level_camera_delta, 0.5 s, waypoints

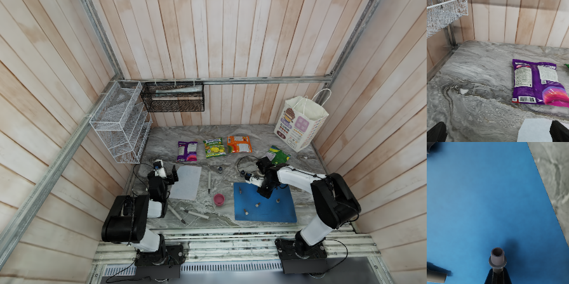R 240 879 388, -8 99 6, 52 -1 85, 6. L -270 786 483, -10 23 97, 99 -5 11, 94. Camera 905, -1 76 64, 100 2 0

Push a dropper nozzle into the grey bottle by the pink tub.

R493494512499443503494 L500500500
